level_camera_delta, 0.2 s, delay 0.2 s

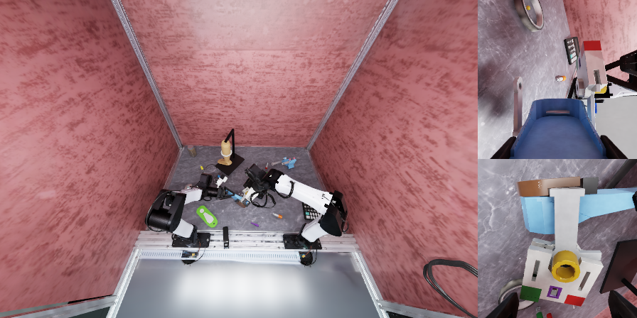R 80 712 362, -26 93 25, -79 -36 50, 74. L -36 765 356, 96 28 -2, 27 -92 -27, 68. Camera 873, 1 77 64, 100 -1 0

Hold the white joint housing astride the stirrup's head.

R499496500500499501501 L500500500500500500459
